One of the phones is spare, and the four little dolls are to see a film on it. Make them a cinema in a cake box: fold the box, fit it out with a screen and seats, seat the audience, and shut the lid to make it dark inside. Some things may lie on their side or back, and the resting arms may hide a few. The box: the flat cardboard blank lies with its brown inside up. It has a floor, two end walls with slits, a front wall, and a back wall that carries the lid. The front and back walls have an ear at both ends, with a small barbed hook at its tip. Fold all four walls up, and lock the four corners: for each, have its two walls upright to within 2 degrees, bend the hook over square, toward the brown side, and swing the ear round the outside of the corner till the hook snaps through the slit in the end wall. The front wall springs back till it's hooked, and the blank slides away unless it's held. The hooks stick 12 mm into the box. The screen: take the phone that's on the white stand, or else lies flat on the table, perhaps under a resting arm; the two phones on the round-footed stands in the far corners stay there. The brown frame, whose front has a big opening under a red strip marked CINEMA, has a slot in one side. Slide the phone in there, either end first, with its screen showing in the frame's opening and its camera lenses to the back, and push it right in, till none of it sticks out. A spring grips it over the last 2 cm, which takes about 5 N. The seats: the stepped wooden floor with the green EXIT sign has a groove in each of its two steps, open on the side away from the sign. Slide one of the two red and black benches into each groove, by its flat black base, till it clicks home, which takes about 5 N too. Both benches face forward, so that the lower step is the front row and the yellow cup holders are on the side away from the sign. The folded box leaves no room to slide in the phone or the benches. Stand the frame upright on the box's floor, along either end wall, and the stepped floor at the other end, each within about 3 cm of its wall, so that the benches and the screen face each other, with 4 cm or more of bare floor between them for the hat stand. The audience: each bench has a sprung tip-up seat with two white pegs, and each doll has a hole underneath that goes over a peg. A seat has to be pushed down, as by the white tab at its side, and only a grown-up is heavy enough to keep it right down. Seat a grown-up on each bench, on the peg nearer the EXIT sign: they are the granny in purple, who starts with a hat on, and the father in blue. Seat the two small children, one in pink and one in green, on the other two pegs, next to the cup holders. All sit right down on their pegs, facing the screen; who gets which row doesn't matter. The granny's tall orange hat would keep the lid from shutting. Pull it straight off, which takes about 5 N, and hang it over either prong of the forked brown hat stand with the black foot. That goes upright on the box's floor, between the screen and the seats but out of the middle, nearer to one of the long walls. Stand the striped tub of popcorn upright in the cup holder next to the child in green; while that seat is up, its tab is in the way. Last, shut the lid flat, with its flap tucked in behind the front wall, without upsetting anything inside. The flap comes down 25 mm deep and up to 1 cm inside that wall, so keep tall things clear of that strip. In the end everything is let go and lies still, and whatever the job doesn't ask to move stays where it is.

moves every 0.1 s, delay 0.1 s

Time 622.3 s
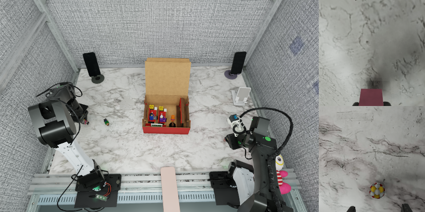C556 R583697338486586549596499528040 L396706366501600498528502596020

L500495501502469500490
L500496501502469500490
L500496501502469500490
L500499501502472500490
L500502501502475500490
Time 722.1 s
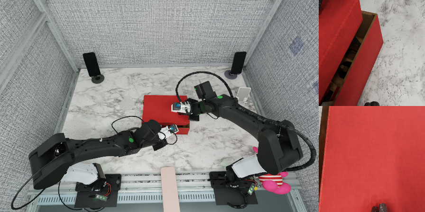C556 R522683364438575522500472596000 L507690337563565543537524410000

R509523499496504492500
R509516499497504493500
R508509499498504495500
R506504500499502497500
R505503499
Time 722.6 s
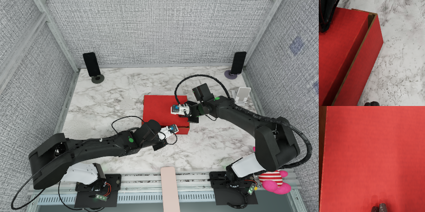C556 R523688364442579521501475597000 L507690337563565543537524410000

R505503499
R504503498
R504503498
R504503498
R504503498
R504503498
R504503498
R504503498
R504503498
R506488498 L500499500500500500540
R508473498 L499498499500500500540
R508471499 L499499499500500500533
R517465501 L498499499500500500511
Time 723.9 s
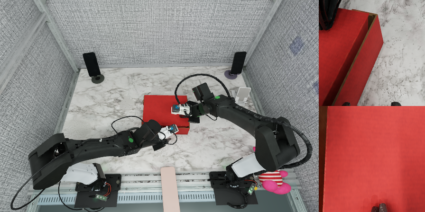C556 R526688362448583518502480598000 L507689337563564544537524410043

R523456505504499504500 L498500499500500501506
R517455507507498506500 L498500499
R515455506508495508540 L498500499
R513459504508493508540 L498499498
R513461504507493509534 L498499499
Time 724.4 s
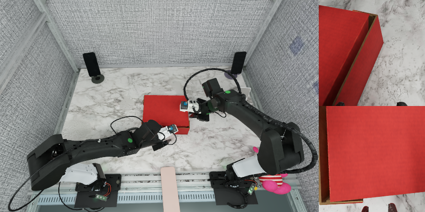C556 R538684362452586518506483598039 L507689337563564544537525411049

R505462505508493509511 L498500499
R500462503509492510506 L498501499
R499463503509492510500 L498501499
R500463505509493510500 L498501499
R499464507510494510500 L498501499
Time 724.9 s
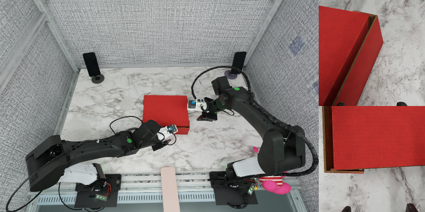C556 R546681362453587516505484599049 L506688336563564544537525411049

R496465506510494510500
R496466505509494510500
R496465506510494510500
R496465507510494510500 L499499500
R494466507510495509500
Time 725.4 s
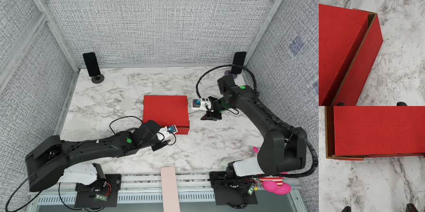C556 R549680362452586516505485599049 L506688336563565544537525410049

R491467507510495509500
R489468507510495509500
R489469507510495509500
R488468507510495510500
R489468508510496510500
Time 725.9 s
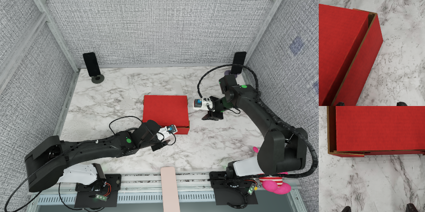C556 R550679362452586516504484599049 L506688336563565544537525410049

R489473506509496509500
R492483503505497506500
R494493502502498504500
R497498502
R498500502
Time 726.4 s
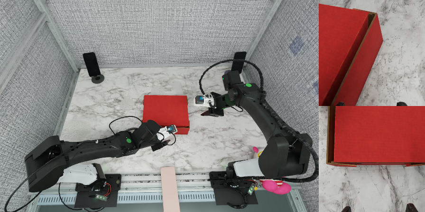C556 R547672363445581521502476597049 L506688336563565544537525410049

R500501502
R500501502
R500502502
R501502502
R501502501
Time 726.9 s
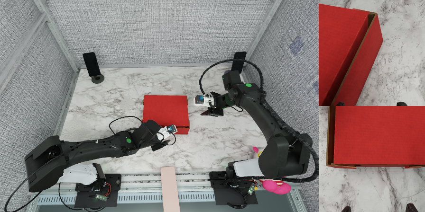C556 R547671364444580521502476597049 L506688336563565544537525410049

R501502501
R501502500
hold
hold
hold
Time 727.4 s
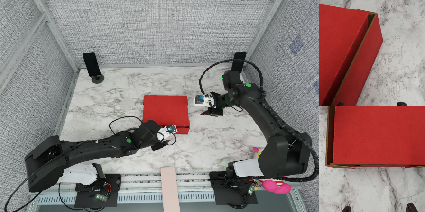C556 R547672364444580521502476597049 L506688336563565544537525410049

hold
hold
hold
hold
hold
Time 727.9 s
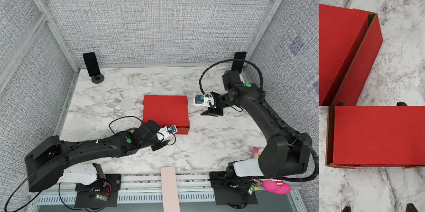C556 R547672364444580521502476597049 L506688336563565544537525410049

hold
hold
hold
hold
hold
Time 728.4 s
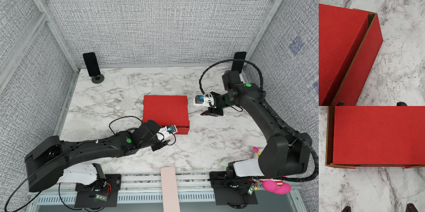C556 R547672364444580521502476597049 L506688336563565544537525410049

done
